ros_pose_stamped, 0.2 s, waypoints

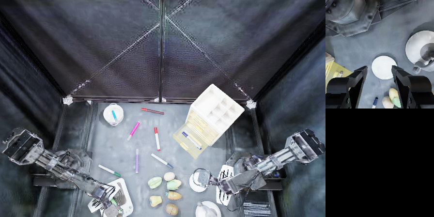R -82 -284 193, 11 -10 -99, -95 27 -13, 41. L -155 229 60, -19 -19 -96, 68 -74 1, 42. Camera -171 4 1134, 44 -2 -90, 2 -100 3
right_pose: {position: {x: -0.0823, y: -0.2844, z: 0.1930}, orientation: {x: -0.602, y: 0.795, z: -0.074, w: 0.014}}
right_gripper: {position: 0.0413}
left_pose: {position: {x: -0.1547, y: 0.2292, z: 0.0603}, orientation: {x: 0.923, y: 0.359, z: -0.126, w: 0.053}}
left_gripper: {position: 0.0416}

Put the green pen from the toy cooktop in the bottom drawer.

right_pose: {position: {x: -0.0823, y: -0.2844, z: 0.1928}, orientation: {x: -0.601, y: 0.796, z: -0.074, w: 0.014}}
right_gripper: {position: 0.0420}
left_pose: {position: {x: -0.1565, y: 0.2263, z: 0.0490}, orientation: {x: 0.922, y: 0.362, z: -0.126, w: 0.056}}
left_gripper: {position: 0.0419}
